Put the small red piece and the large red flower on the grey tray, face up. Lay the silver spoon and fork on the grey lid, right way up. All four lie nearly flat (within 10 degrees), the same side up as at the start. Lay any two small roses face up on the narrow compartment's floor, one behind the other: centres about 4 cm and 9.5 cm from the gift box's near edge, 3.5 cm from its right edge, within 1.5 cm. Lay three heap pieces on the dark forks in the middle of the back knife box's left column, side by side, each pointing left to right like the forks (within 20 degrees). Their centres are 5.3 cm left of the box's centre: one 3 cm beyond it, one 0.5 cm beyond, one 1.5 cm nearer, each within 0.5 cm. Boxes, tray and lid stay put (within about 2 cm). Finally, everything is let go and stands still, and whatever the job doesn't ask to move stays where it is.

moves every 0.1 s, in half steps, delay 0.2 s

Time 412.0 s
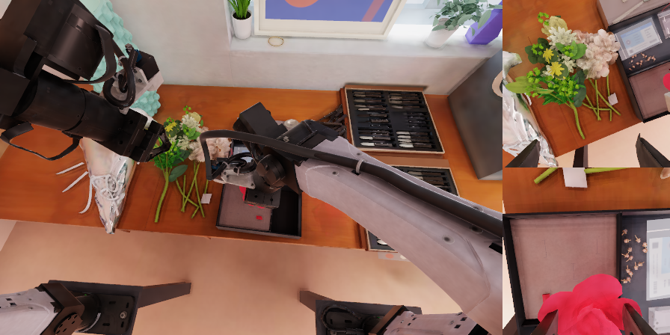C564 R495626294473596509516495599050 L453586307518593533588500452078

R486506512499514498500
R489494512502510499500
R489486512504506502500
R489484512506506501500
R490486510506506501500
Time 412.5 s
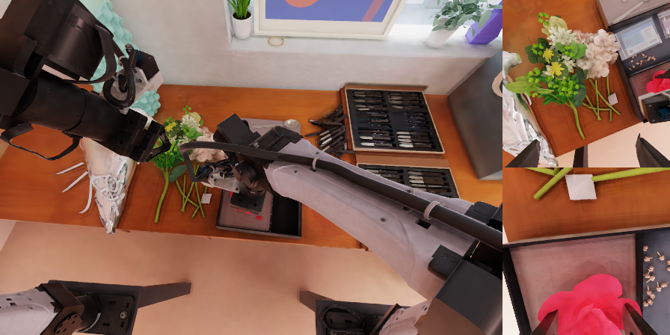C564 R493631293477597506521499598050 L453586307518593533588500452078

R491486511506506501500
R491488508
R494492506
R497496502
hold
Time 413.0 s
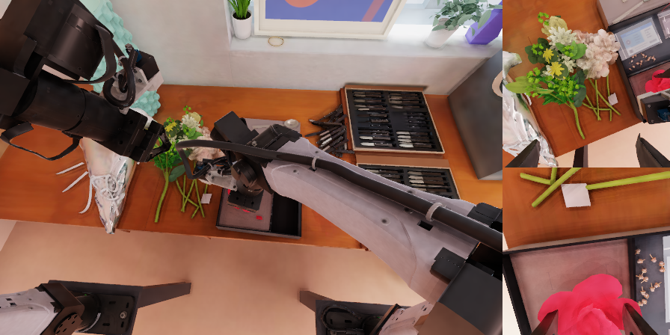C564 R492629294476597508524497597050 L453586307518593533588500452078

hold
hold
R500512500496498498500
R502526499494498494500
R502536496491498494500
R506540494490498492500
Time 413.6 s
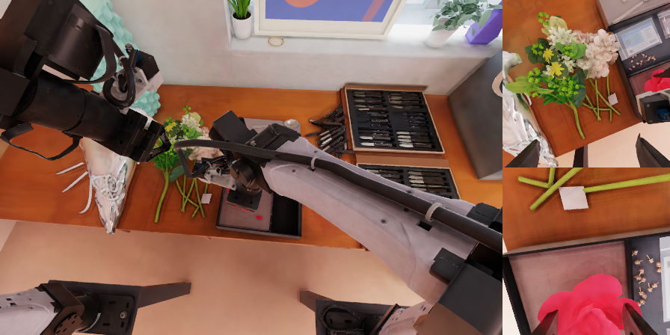C564 R491631294478597508524498597050 L453586307518593533588500452078

R504526495494498494500
R503514498
R502504499
R502504499
R502504499500498500520
